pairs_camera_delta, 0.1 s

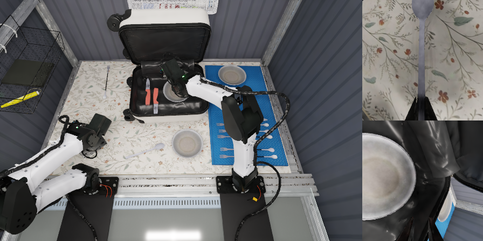R 22 -187 907, 16 -31 94, 45 -82 -35, 19. L -394 114 832, -44 21 87, 69 -54 48, 9. Camera 827, 1 -52 -86

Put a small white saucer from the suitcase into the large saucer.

R: position x=-23 y=+23 z=+6 rotation rx=-1.6 ry=+7.6 rz=+5.9 grip=+1 | L: position x=+0 y=+0 z=+0 rotation rx=+0.0 ry=-0.1 rz=+0.0 grip=-9
